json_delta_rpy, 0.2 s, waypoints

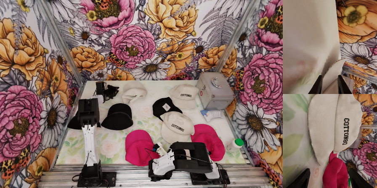R 150 -142 41, 81 -49 -31, 26 -18 95, 69. L 633 251 38, 72 -55 -42, 37 -21 91, 27. Camera -133 58 866, 65 0 -76, -2 -100 -1

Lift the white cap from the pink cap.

{"right": {"position": {"x": 5.7, "y": -4.2, "z": -5.2}, "rotation": {"roll": -0.3, "pitch": -0.8, "yaw": 0.9}, "grip": 0.76}, "left": {"position": {"x": -1.2, "y": -7.0, "z": 34.7}, "rotation": {"roll": 0.3, "pitch": -2.6, "yaw": -1.7}, "grip": 0.30}}
